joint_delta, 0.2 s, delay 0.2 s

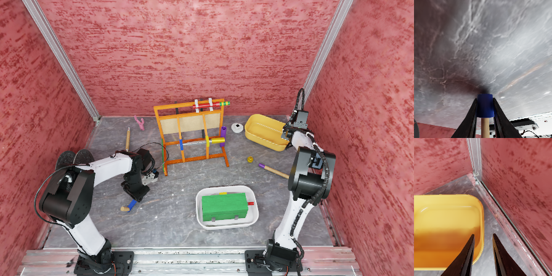R joints -17 116 86 -17 9 11, 511 -487 113, 59 -36 -72, -51 -86 0, 29. L joints -19 100 59 -59 -3 19, 238 233 25, -15 12 -98, -63 -78 1, 24. Camera -131 -60 883, 63 -1 -77, -1 -100 0

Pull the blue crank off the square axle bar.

R499537506532495497499 L500503487511501501487
